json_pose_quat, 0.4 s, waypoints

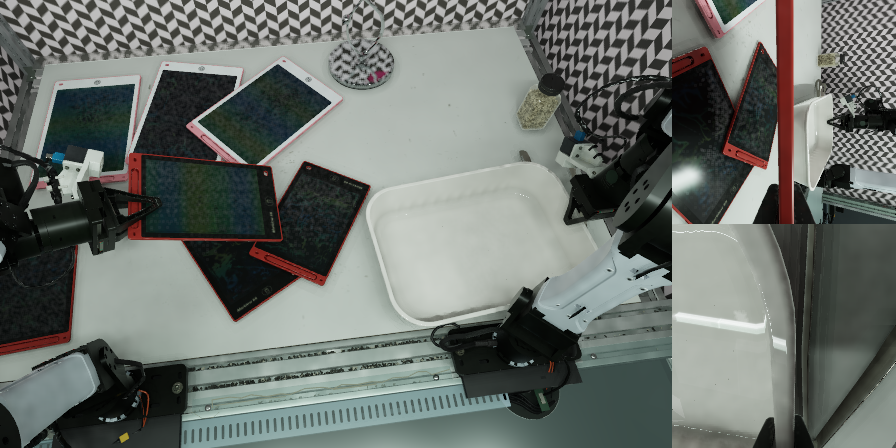R 184 -451 62, -2 17 -99, 9 -98 -17, 8. L 234 217 162, 38 -84 -39, -1 -43 90, 5. Camera -109 -5 704, 46 -6 -89, -13 -99 0
{"right": {"position": [0.184, -0.451, 0.062], "rotation": [0.085, -0.995, -0.046, 0.006], "gripper": 0.008}, "left": {"position": [0.234, 0.217, 0.162], "rotation": [0.526, 0.827, 0.102, 0.167], "gripper": 0.005}}

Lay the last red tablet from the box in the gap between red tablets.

{"right": {"position": [0.187, -0.457, 0.060], "rotation": [0.076, -0.997, -0.024, 0.001], "gripper": 0.000}, "left": {"position": [0.175, 0.331, 0.108], "rotation": [0.540, 0.800, 0.178, 0.193], "gripper": 0.000}}
